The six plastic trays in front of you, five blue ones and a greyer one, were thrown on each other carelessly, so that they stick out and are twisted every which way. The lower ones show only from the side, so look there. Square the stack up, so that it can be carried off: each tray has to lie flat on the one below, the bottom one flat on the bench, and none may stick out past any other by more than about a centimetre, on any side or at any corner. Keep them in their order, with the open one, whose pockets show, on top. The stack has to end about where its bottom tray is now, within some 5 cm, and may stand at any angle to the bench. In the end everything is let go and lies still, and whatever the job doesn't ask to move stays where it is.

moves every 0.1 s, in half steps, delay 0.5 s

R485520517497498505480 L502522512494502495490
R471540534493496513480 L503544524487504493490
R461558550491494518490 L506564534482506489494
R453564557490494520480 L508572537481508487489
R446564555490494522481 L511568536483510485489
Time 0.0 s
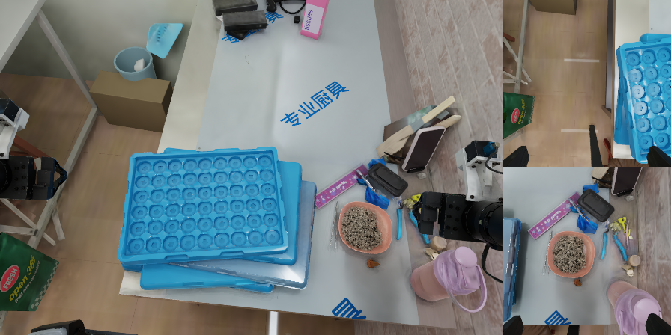C561 R584630302505589546599500490095 L405628318502587548600501493094

R441560552492496521490 L513564534486510483494
R455538537497498518500 L512542524492508488500
R454540533495498516480 L510544520492508488489
R449546531493498519480 L512548517489508487489
R435562533490496520490 L512562519486508483494
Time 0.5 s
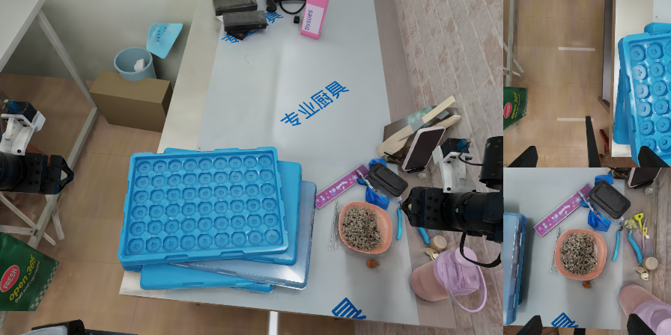C561 R577642309495592538600507494056 L406641324508593536600495492075

R429572529486496521481 L514574519483508480489
R429570527486496521481 L516572516483508480489
R434560523487498519490 L514564512486508481494
R449542518490500516500 L513544508491506484500
R455538510492500513481 L512538505491506486489
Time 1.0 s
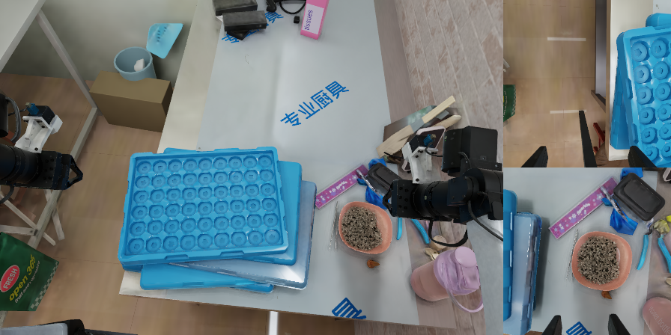C561 R570650314488594533599514496037 L406650327514594530599489489065

R459534504493500513481 L513532502494504487489
R460534500492498513495 L513534500492504488494
R463532501491498511500 L511532496492504488500
R467528502491500511500 L512528498492504488500
R470524499492500509500 L510522497492504488500
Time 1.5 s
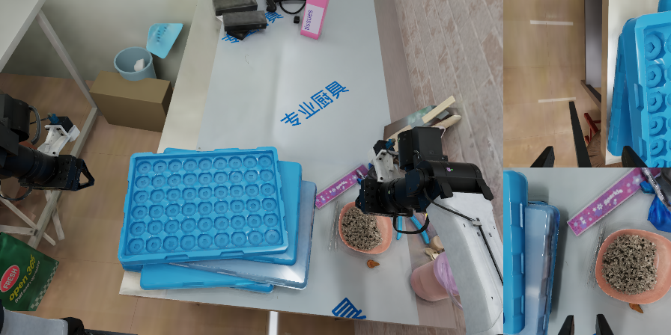C561 R559662318480595525598522496003 L408662330522595520597480488047

R472522498492500509500 L510520497493504490500
R474520498492498509500 L509520495493504490500
R474522498492498509500 L510518493493502490500
R475522495492498507500 L510520493493502490500
R477518495492498507500 L508516491493502492500
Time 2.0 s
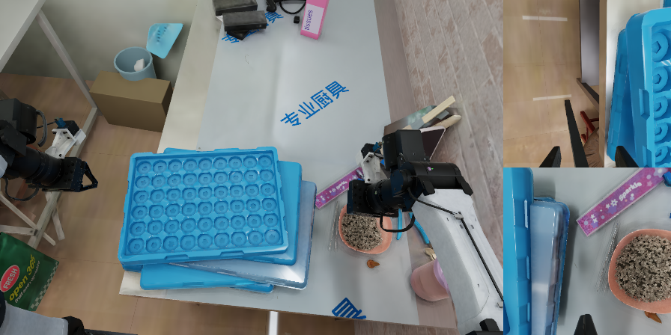C561 R555667319477595522597525496000 L408666330525595517596476488044

R482512495494498506500 L508512493495502491500
R486510496495500506500 L508508493496502493500
R488508495495500506500 L508508491496502493500
R487508493495500506500 L508508491496502493500
R487506493495498506500 L508508491496502493500
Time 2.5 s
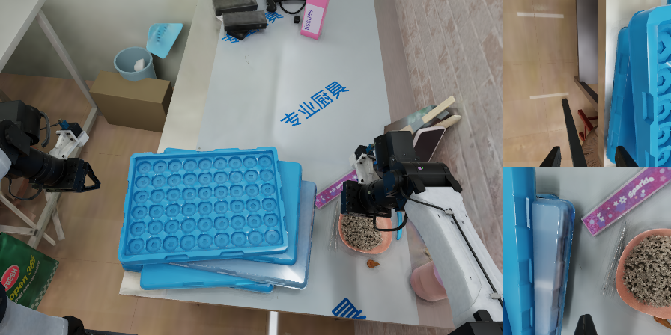C561 R552669319475595520596526496000 L409669331527595515596474488044

R489506493495498504500 L506504492496502493500
R492504494 L505504494496502495500
R494504495 L503502495
R499502496 L503500495
L501500496
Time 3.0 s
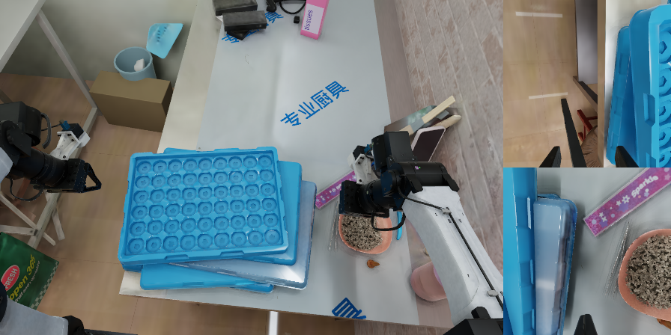C561 R552670319474595519596527496000 L409669331529595515596473488044

hold
hold
hold
hold
hold
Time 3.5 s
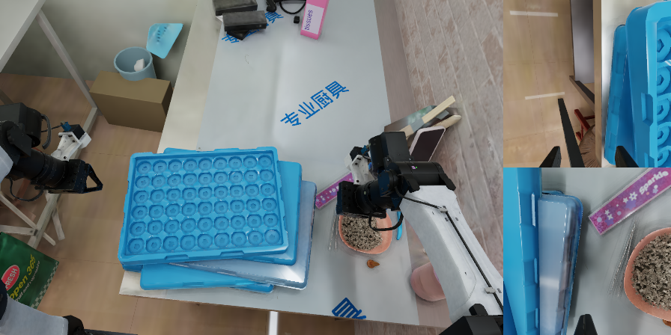C561 R550670319473594518596529496000 L410670330531594514595471487044

hold
hold
R496528501 L506528500
R492558502 L510558499
R490568503 L513568500
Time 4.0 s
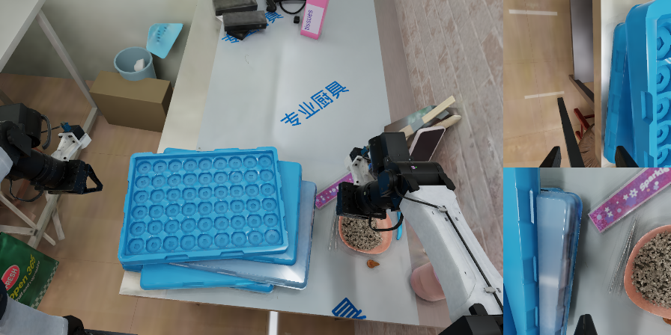C561 R550671318473595517596528496000 L410670330531594514595471487044

R487574511 L514570512
R486574521509502501500 L515570522509498503500
R486572521511502501500 L516572524509498503500
R484574524511502501500 L518576524509498501500
R481574525513502500500 L517578526509498503500
R477556526513502500514 L537560524510500499500
R473538527513502500512 L557542522510500497500
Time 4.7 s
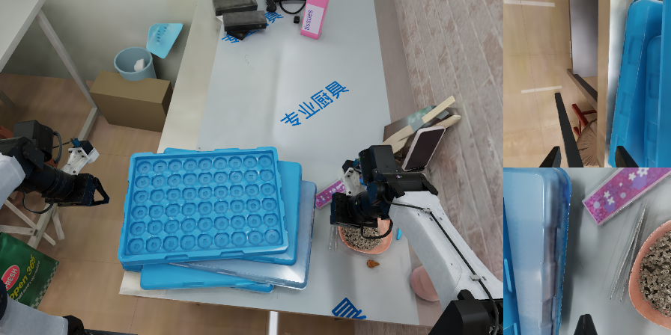C561 R549684316472595513596528495000 L411683327532594510595470488044

R474514529513502500521 L569518520510500493500
R477502526511502501512 L573504519507498489500
R480500517508502500520 L572498515507496487500
R477500514506500500514 L573496513505496488500
R469498514506498500513 L581494506503498484500
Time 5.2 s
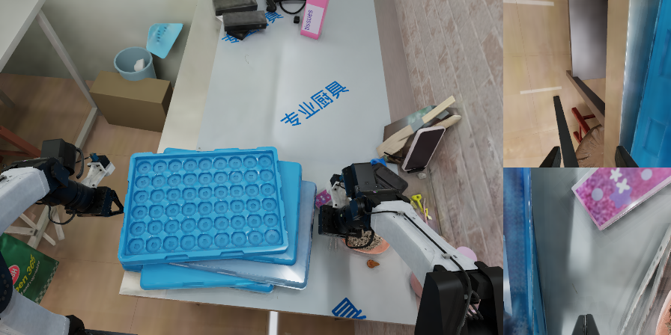C561 R545698316472595513596529495012 L417698326532594509594469487044

R466498513507496502506 L593490502502502480500
R471496513507496502500 L589488497502504479500
R469492516508496506500 L582484495500506475500
R467490517509494510500 L577480492500508473500
R467488517509494510500 L571480492500508473500
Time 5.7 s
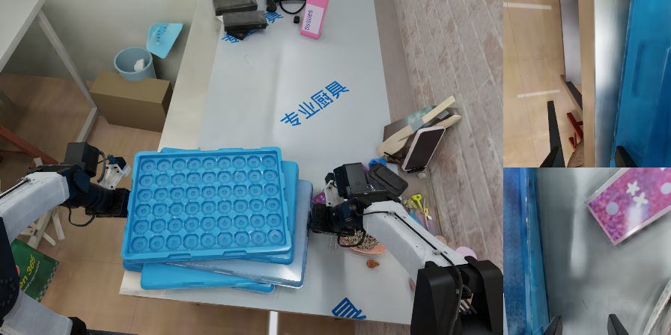C561 R542699318473595516596528494039 L425700328532594512594469488043

R469490516509492510500 L567480494500508473500
R477492514506494506500 L555482495501508477500
R483492514506494506500 L549484495502506479500
R487492512506496505500 L543484497502506480500
R493494511505496503500 L537486497501504483500
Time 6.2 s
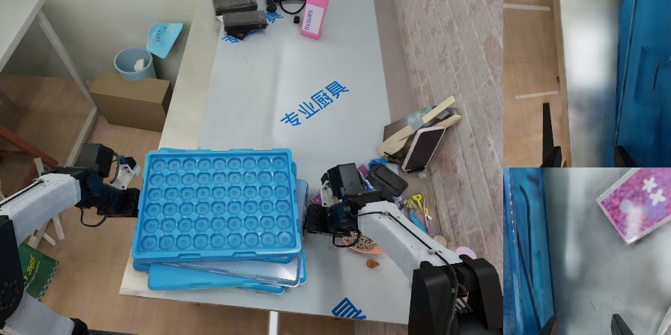C561 R541699318473595516596528494042 L431700328534593512594468488043

R497494511505496503500 L531486499502504485500
R501496510504496501500 L527488500502504487500
R503496510504496501500 L525488500502504487500
R501496510504496501500 L525488500502502485500
R499496509504496501500 L527488500502504485500
R499496509504496501500 L527488500502504487500
R499496509504496501500 L525488500502504487500
R500496508504496501500 L525488500502504487500
R499496509 L525488500502504487500
R499496509 L525488500503504489500
R496496508 L523490499501504489500
R496496508 L519492500501502491500
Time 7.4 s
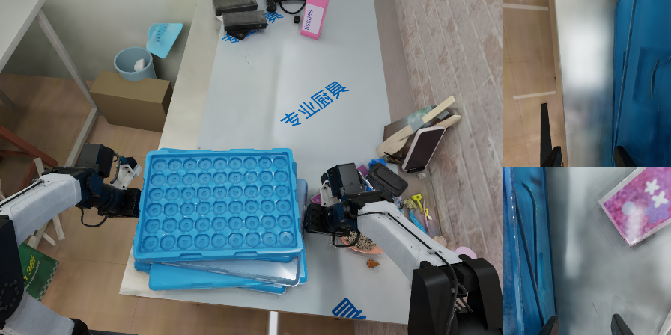C561 R540699318473595516596528494042 L431700328535593512594467489043

R496496508 L513494500
R496496508 L511494501
R495496506 L511494501
R495496506 L509494501
R495498506 L507494502
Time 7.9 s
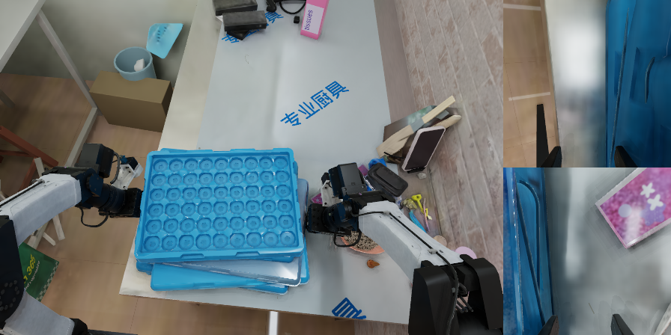C561 R541699318473595516596528495042 L432699328538592512592463488043

R495498506 L507496502
R497498503 L507496502
R496498501 L504496501
hold
hold
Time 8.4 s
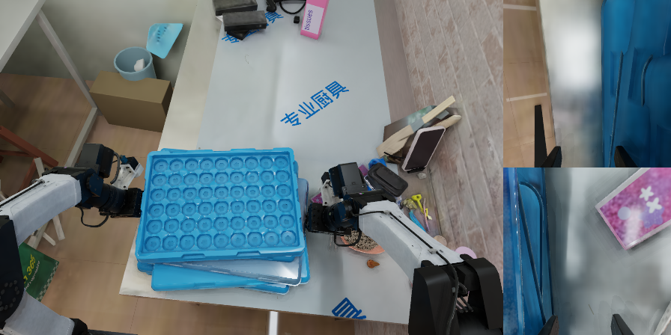C561 R541699318473595517596528496042 L433699328539591512592462488043

hold
hold
hold
hold
hold
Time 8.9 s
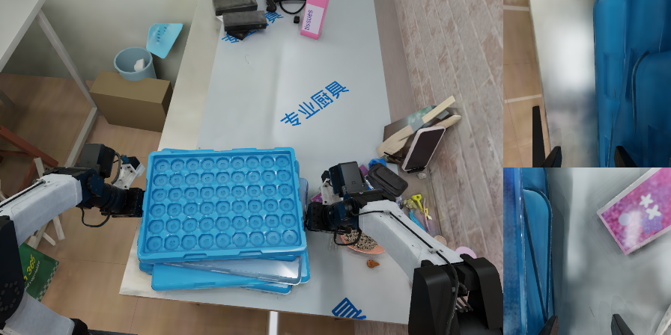C561 R541699319473595518596528496042 L434699328540591512591461487043

L496500501
L494502502
L494502502
R508498498 L490500501
R518498498 L484498501
R534474481500500500483 L458472494500498513483
R550450465500500500483 L431448486502494527483
R558426492502504508490 L411418471510502531489
R562414523505508515500 L396408462515508535500
R547430544504510520500 L399420452515514535500
R532450549503508522500 L414436447511518534500
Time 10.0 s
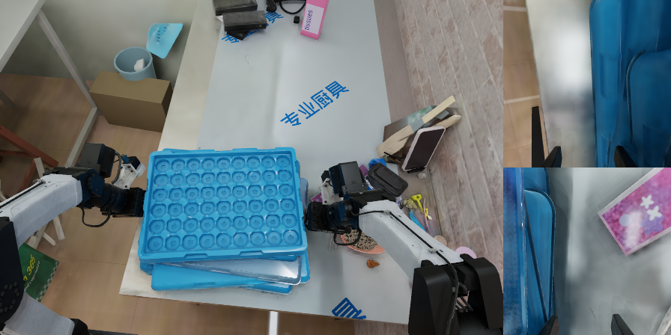C561 R541697319471594518595530497030 L435696327543590511590459486031

R523474539496506522500 L426446446508518533500
R519486540495506525500 L448452447508520533493
R519484548498508526500 L464452446512520532493
R518484549500510525500 L476460451512518530500
R516486552500510525500 L494472456511520528495
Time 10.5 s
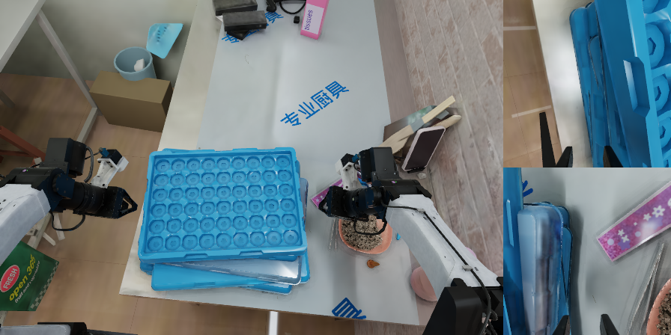C561 R547681327461588528591542496025 L429677320541589521590464474026

R515488554500512527500 L508482460511518528495
R516490558501512525500 L514490466511518528500
R517490560501512525500 L518498471513514527495
R517488560503512524500 L519506475512510526495
R517490562504514526500 L523514478512506526500
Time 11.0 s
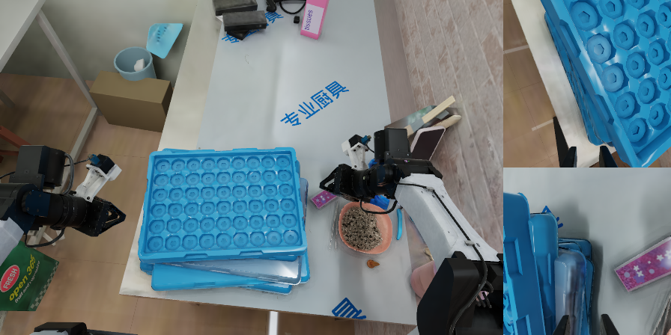C561 R546677338446579530581558494025 L432664310542587524585471455017

R520494544502512518500 L498518501510496526500
R521496546502512518500 L500516508514494525500
R520494550502510518500 L510516512518496524500
R521494560503512522500 L530516503523502520500
R525500545500510515500 L510514518521494521500
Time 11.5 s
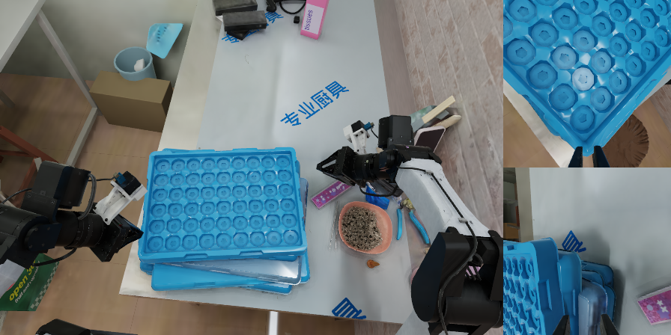C561 R544674349434567534569572493025 L447659298548586520571476434010

R524502543501510516495 L510514526524492517500
R521498548501510516495 L520514525526492517500
R521496559504512520500 L538514515530500516500
R523502547502510514500 L521512527528492514500
R520504544501510516500 L522514537529488512490
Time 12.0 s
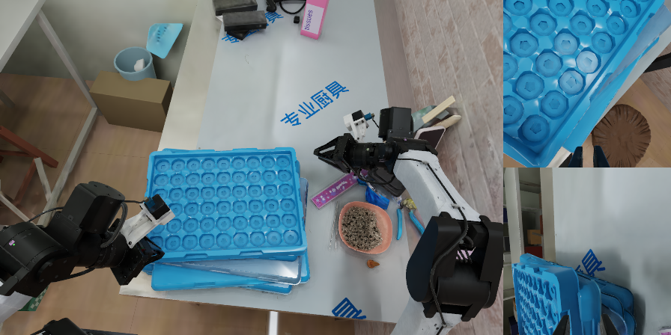C561 R542672358426556537558581493024 L459659288550585516559479422010

R518504549501508516500 L532518534531490511490
R516504558502508520500 L549520522533496511500
R518508545502508514500 L532518536529490512500
R513512540500508515500 L535522544530488509500
R507512542501506516500 L543526543534490508500
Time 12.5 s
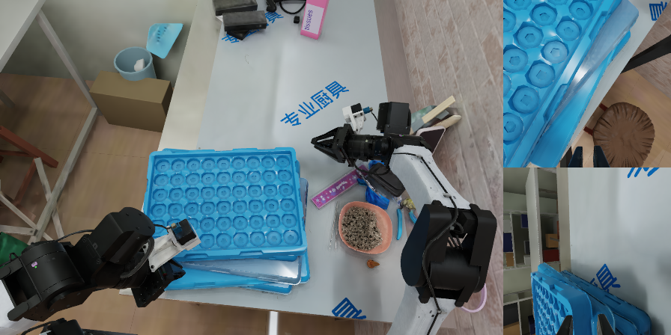C561 R540671365420546539547588493020 L469659281553584514549484414001

R503516549502506518500 L558532530536496508500
R509518541502506512500 L542526541533490506500
R501518535502504512500 L545526549535488504500
R497514537502502514500 L551530549536488501500
R494516542505502517500 L565542540538494501500
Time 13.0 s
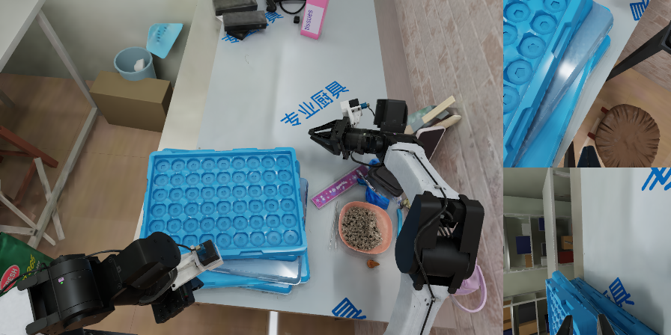C561 R539671372416537540537593493020 L479661274555583512538488408000

R500518534504504511500 L547534548534488502500
R501522529502504512500 L550534553535488499500
R499520530502502514500 L559532553537490497500
R496524533503502516500 L568546544539496498500
R501524529502504512500 L550538551535492499500
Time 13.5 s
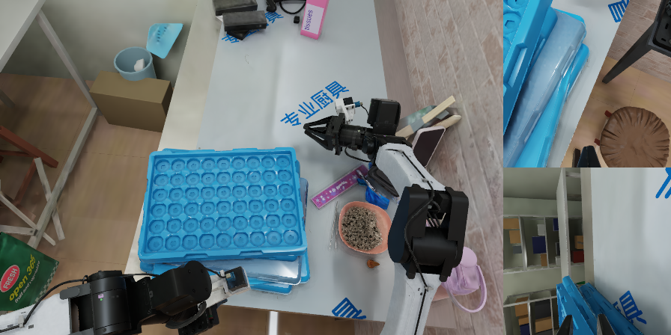C561 R535674378412527539527596494020 L491668267557582510526494404000

R499524523504502511500 L550536553537492497500
R495520523506502511500 L559536553540492494500
R492522521506502513500 L564546545541496496500
R483532514504500513500 L568556542541496498500
R479534507504500513500 L569554545542496493500
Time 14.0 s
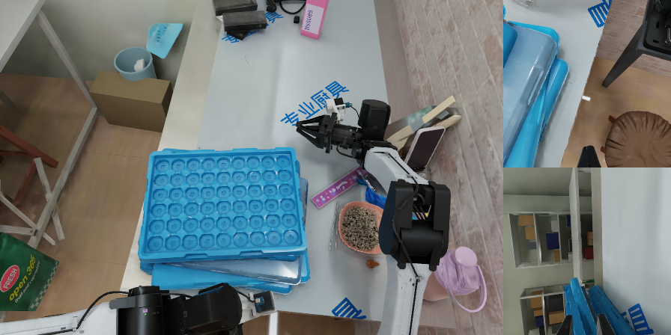C561 R531678381408518536517598493020 L501676263558581510517500401000

R485530505504502511500 L562542552539494492500
R475536500502498508500 L549538569535488491500
R462546493501494504500 L533540586531482492500
R458554492500492500500 L525544593529480493500
R446546490502488499500 L515548594526478496500
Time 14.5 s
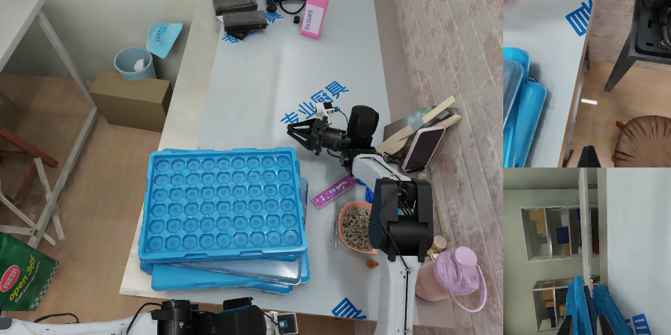C561 R525682381405509531508600494020 L512685258561579510506507400000

R443532491504486499500 L511550595525476499500
R457520497504492499500 L509538589525476499500
R483516505 L514526596525478499500
R508520512501506497500 L516518604523478499500
R527522500501508497500 L520512615523478499500
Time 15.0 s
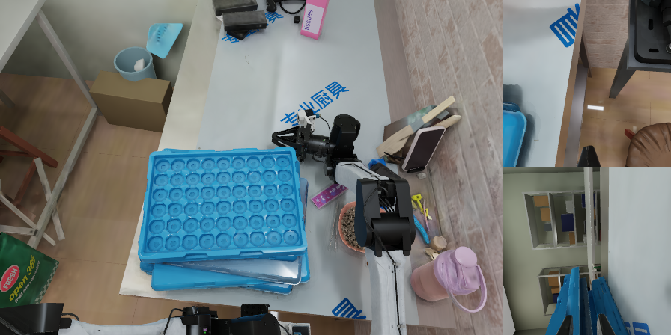C561 R513689377402506520505600494020 L519694259564576510502512401000

R532522482501508497500 L526506616521480500500
R537524463501506497500 L525500605521480500540
R539502456506506498500 L519502595521482500540
R500500500500500500500 L500500500500500500529
R500500500 L500500500500500500500
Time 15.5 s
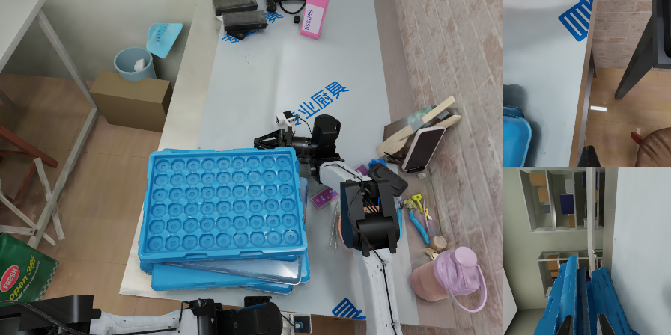C561 R504690373401505510504600496020 L522698266564576513504513401000

R498502521 L498502513
R508516512495506497500 L496500541511486501500
R510520512493508498500 L497500556515480502500
R511520513495508497500 L496500560517480501500
R511518513497510499500 L495500563517478501500
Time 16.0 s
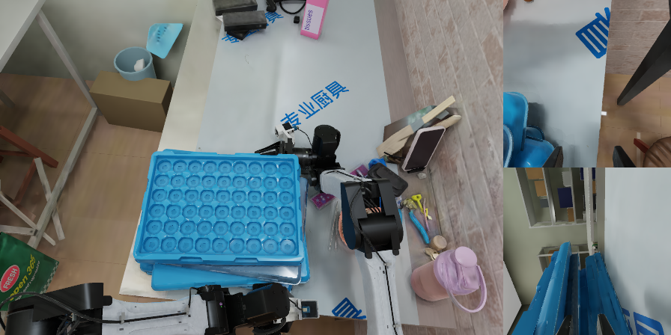C561 R503691368400504505504600496020 L525697266566574506498509400042

R511520513497510499500 L495500564517478501500
R511518513497510499500 L496500560517480501500
R511516513499508498500 L498498553515480502500
R510510512499508498500 L499498542515484500500
R509502510 L500498527513490500500
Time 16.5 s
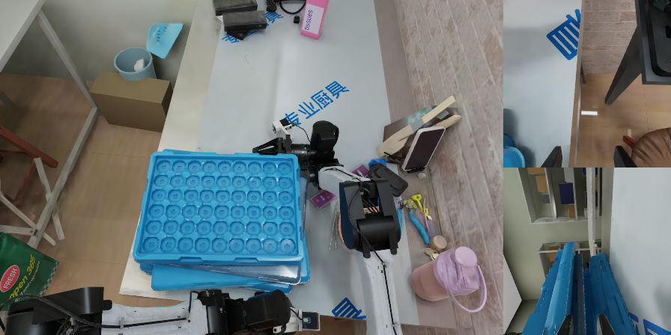C561 R503690367400504504504600495020 L525697263567575501495506400042

R506500506 L502498518508492500500
R503500503 L502498512506496500500
L502498508
hold
hold
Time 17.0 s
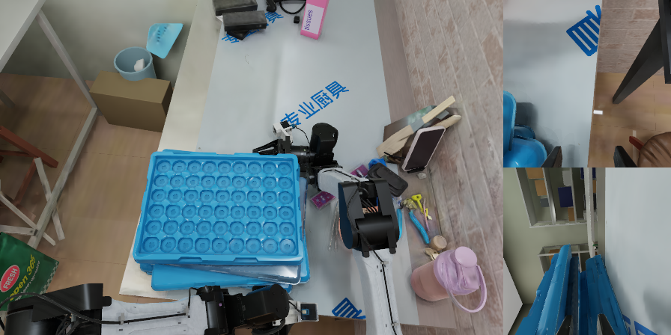C561 R503693368400504506504600493020 L525697268566575509501511401042

L504498499
L503500497
L503500497
hold
hold
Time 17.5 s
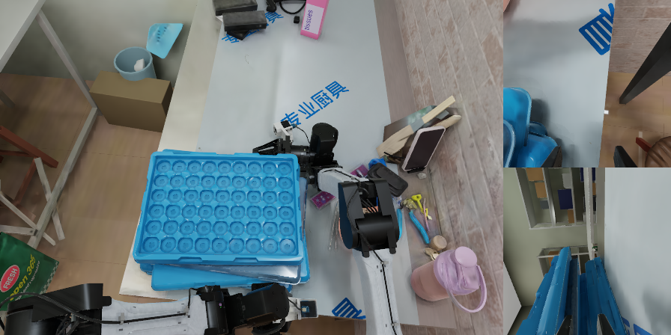C561 R503693369400505508504600494020 L524697270565575513504514401042

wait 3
R511488507504504499500 L496506501509490503500
R519478515508510498500 L493510504518480505500
R526476504506508498500 L490512516516482505500
R531474492503506497500 L489514524512486505500
R529474480 L491516537506490505500
R525474473 L494520542501492504500
R514474466506498500500 L495520552501492504500
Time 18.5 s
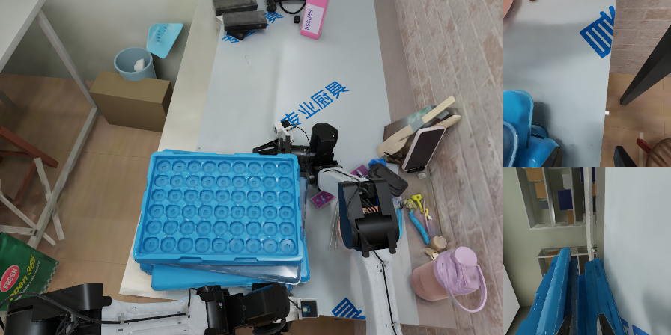C561 R503693369400505508505600495020 L525696270565574516505517402042

R509474462509496501500 L495520563504492505500
R501476468509492501500 L491512566508486504500
R494476475508490504500 L489508566511482503500
R491476484508490504500 L487506559511482503500
R490476482506488505500 L488504561513480502500
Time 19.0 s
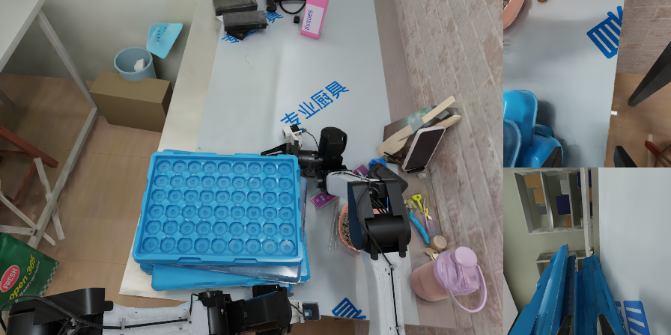C561 R509693365401507512506600492020 L526697272565573519507519402042

R490476480503488503500 L487502567515478502500
R490476480503488503500 L487502565515478502500
R490476482503488503500 L487502565515478502500
R491476484503490503500 L487504559513480502500
R494476487503490503500 L487506552511482503500
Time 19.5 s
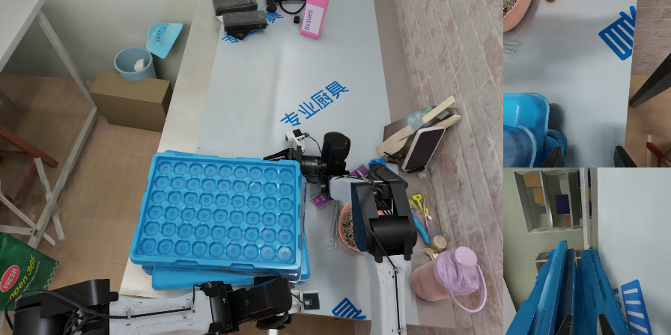C561 R510693362401507512507600494020 L526697275565573519507519402042

R497476490503492503500 L488508548509484503500
R498476492503494503500 L488510542509486503500
R498476494503494503500 L488512535508488504500
R498476494503494503500 L489512537508488504500
R498476494503494503500 L489512537508488504500
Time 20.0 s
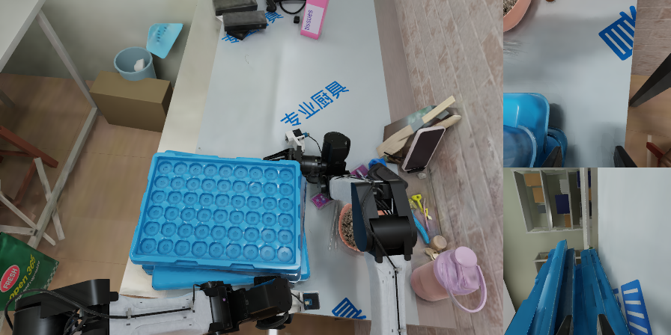C561 R510693362401507512507600494020 L526697275565573519507519402042

R496476493503494503500 L489512537508488504500
R496476493503494503500 L489512537508488504500
R496476493505494503500 L489512537508488504500
R498478494503494503500 L488512535508488504500
R499486496 L488512535508488504500
R497496497 L487512533508488504500
R497500499 L487512533508488504500
L487512533508488504500
L487512533508488504500
L487512533508488504500
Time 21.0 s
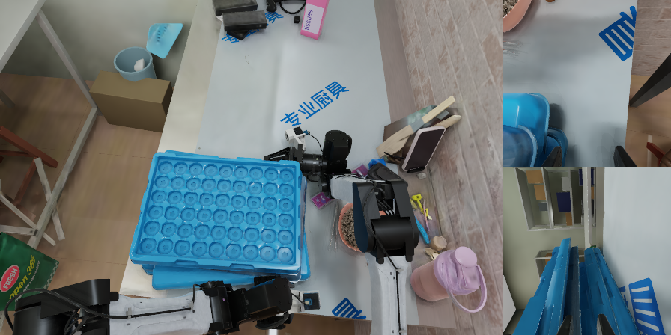C561 R510690361401506510506600496020 L526697275565573519507519402042

L487512533506488505500
L487512533506488505500
L487512533508488504500
L487512533508488504500
R500500500 L493506504503494503500
R502498499 L499500477498500501500
R503500501 L485496471501496504488
R504500505 L470492465504490507488
R514494538501512497500 L462478453502494506478
R522490564505520496500 L461468441499500504485
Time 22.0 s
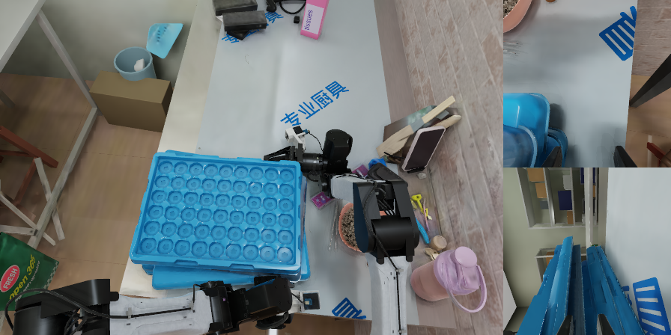C561 R510690361401505509505600497020 L526697275565573519507519402042

R525490572507524496500 L469468447497502503492
R534468567508524493500 L462448458486500496500
R548450558510526491500 L446434462477498493500
R545460551508524491500 L451446463477500493500
R535464546512522492500 L468468464480502496500
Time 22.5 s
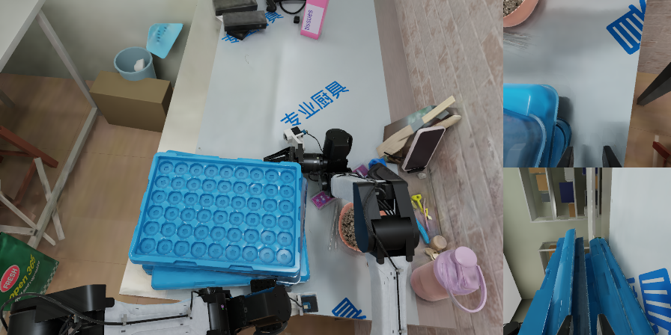C561 R510687361400504504503600496020 L523695274563573527512525404017

R522480537513520494500 L479504467482504503500
R514500531508518493500 L479526467484506509500
R513506529506518494500 L481522466486508509500
R513506529506518494500 L483520467487508506500
R512506530506518494500 L487516471489506506500
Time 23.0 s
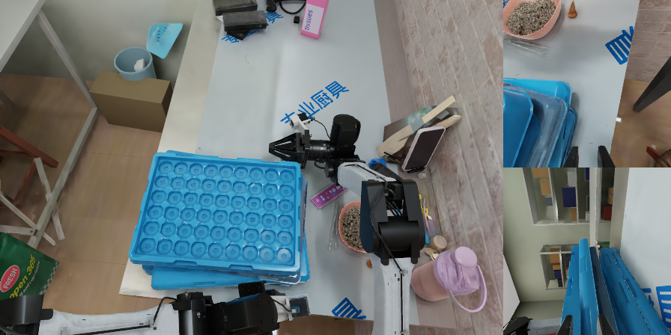C561 R514678366400504508504600499020 L519681272568568527518521404017

R511504528506516494500 L493506479494506502500
R509502522505514494500 L498496488
R507500515503508497500 L501492491
R503496510 L502490493
R499494504 L503492497
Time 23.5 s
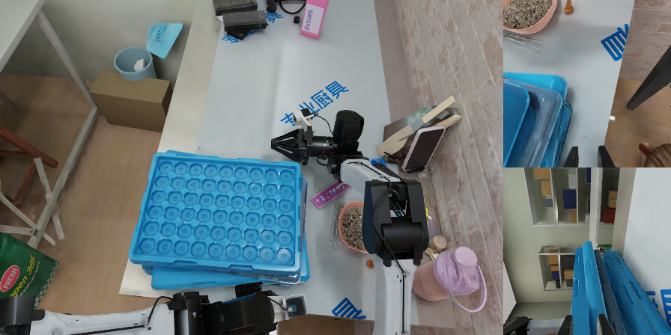C561 R515678368401505511505600501020 L516685270565572522516516403017

R498494501 L502494499
hold
hold
hold
hold
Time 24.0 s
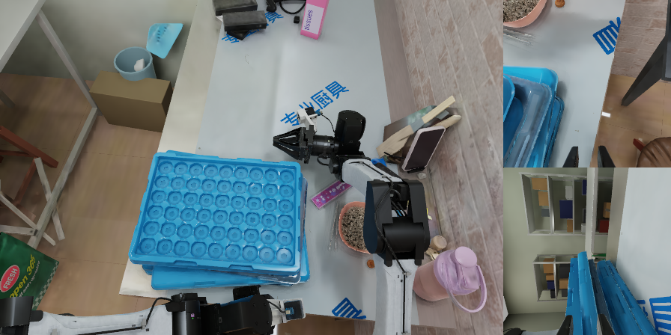C561 R516679370402507516507600502020 L516684268566572520514515402017

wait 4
R508450491510500497500 L484462503489496491500
R517402486522500495500 L464426507478492482500
R516370470532500490500 L446396523467488475500
R513366456538500488500 L437390541461486470500
R502418445529500487494 L440424548462488478500
R492478442518500484494 L443460545462492487500
R485522446507502483500 L451480543463496491500
R488542462500502485500 L465494528469500495500
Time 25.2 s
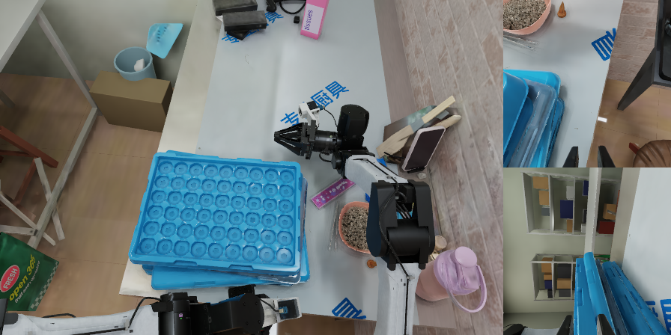C561 R517665369402507517509599512020 L513673269573566518518508402017

R478536457503500484500 L466494532472500492500
R471524448510498484500 L466492540471498488500
R466518437514498483500 L457486557470494484500
R471514448512498486500 L468488544475496487500
R472516452512498484495 L470486539476500484500
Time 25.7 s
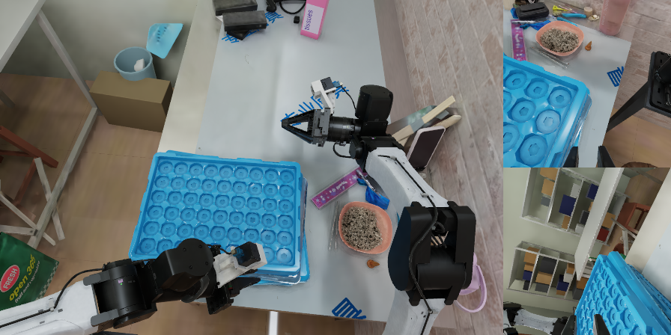C561 R518648359402511518516593532015 L502658282581557516528487405017

R474526450511498482495 L470484543476500483500
R469534441510498480500 L460480559475498481500
R472534450507498483500 L471484547480500483500
R472530450509496482500 L477486547480502483500
R473532448509496482500 L477482553479500481500
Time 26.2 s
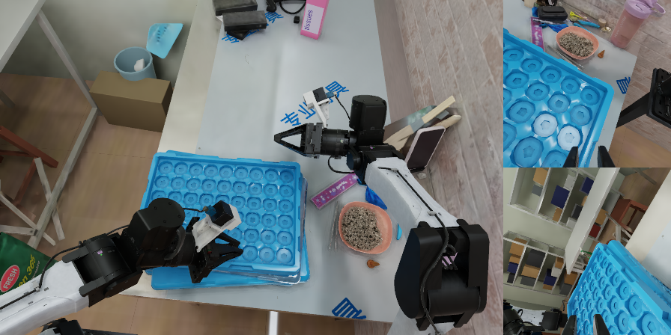C561 R513646349403516518523588543012 L495655293584552514532473409017

R470538438510496480500 L468476573478498477500
R474534450507496481500 L477474560483498480500
R472532450509496481500 L478474557485500478500
R472536450509498481500 L475474560483500478500
R468542437508496479500 L467474575482498476500
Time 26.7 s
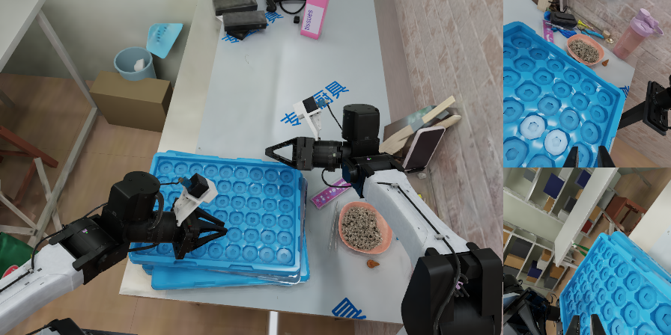C561 R508646339404523517529580552010 L486655304588546513534459415017

R474538450507496481500 L474478563485498480500
R470536453509496481500 L474480558485500478500
R470542451510498478500 L472480563482500476500
R461548437509496476500 L464480580480498477500
R469542449508496479500 L470482566483500480500
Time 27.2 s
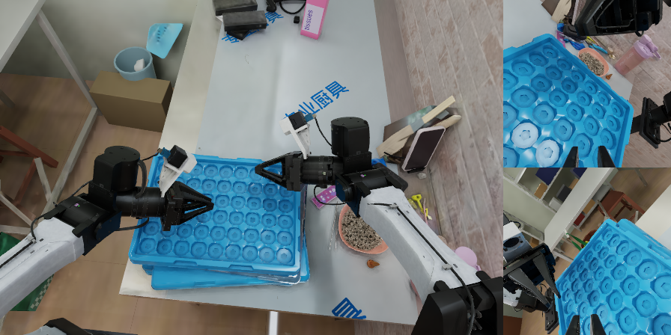C561 R501646327406531516534572561010 L479652318591538515535446423017

R469538453510498478490 L473482561483500480500
R466544452509498476490 L470484564481500479500
R456548439511496474500 L463488581478498477500
R465546450507496477500 L469492568481500481500
R467546454511498476500 L468494567481500479500
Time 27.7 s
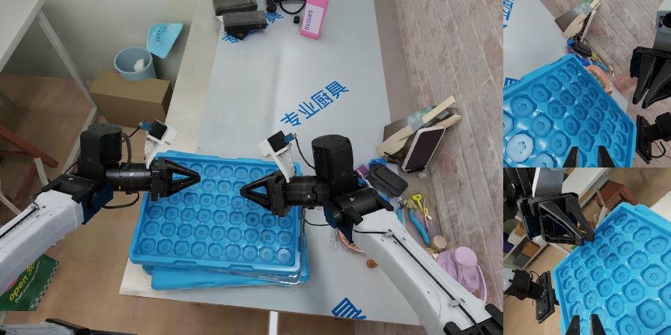C561 R494647316408538514536562570010 L472651332594530517533435431017

R464550453512500473500 L468494567479500479500
R456554440514498471500 L461494582478500477500
R466548452511498476500 L465498568481500481500
R470550459513500475500 L468502565479500481500
R467556456514500472500 L468506565478502482500
